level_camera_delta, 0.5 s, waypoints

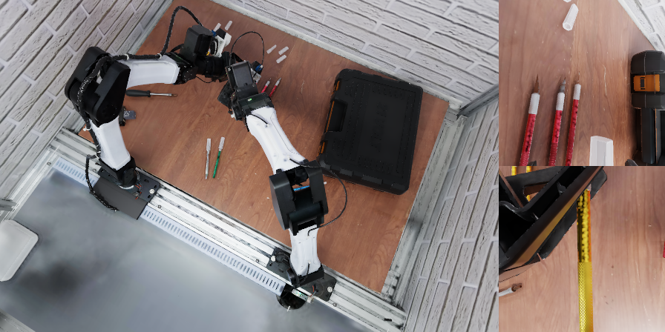R -61 787 434, -32 77 54, 78 54 -31, 6. L -28 808 539, 81 54 23, 58 -79 -18, 49. Camera 908, 0 97 26, 100 0 0

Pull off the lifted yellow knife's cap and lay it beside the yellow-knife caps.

R500500501500500500494 L504487506501501498501
